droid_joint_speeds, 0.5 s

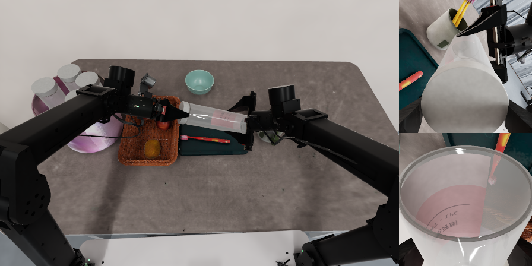R joints 13 92 61 -15 -36 115, 388 -115 155, 40 69 -60, -89 15 -43, 61. L joints -17 109 83 -25 63 -4, 383 33 203, 1 -94 -35, -59 -29 75, 66. Camera 12 8 700, 53 -4 -85, -5 -100 2

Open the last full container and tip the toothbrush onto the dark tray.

[0.00, 0.00, 0.00, -0.01, -0.01, 0.00, 0.78, 0.00, 0.00, 0.00, 0.00, 0.00, 0.00, 0.00]
